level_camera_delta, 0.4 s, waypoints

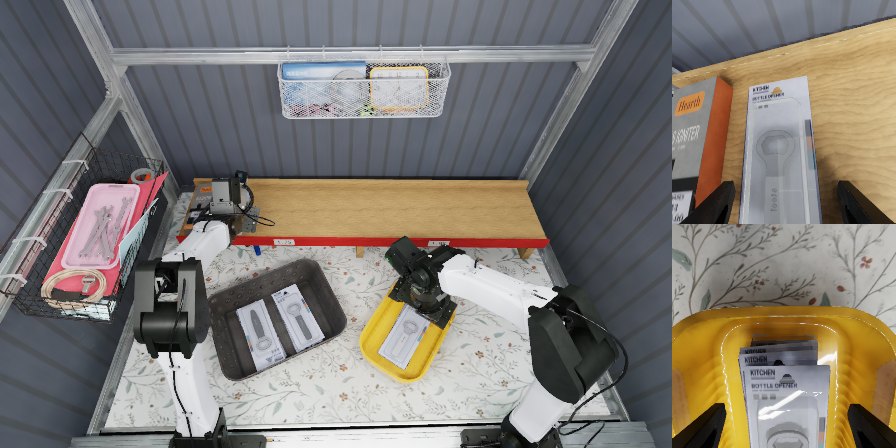R 196 826 398, 12 98 17, 81 0 -58, 87. L -278 775 657, -17 67 73, 96 28 -4, 76. Camera 902, -1 78 62, 100 1 0

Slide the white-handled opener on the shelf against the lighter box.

R504522504500498500501 L494495517499497519501
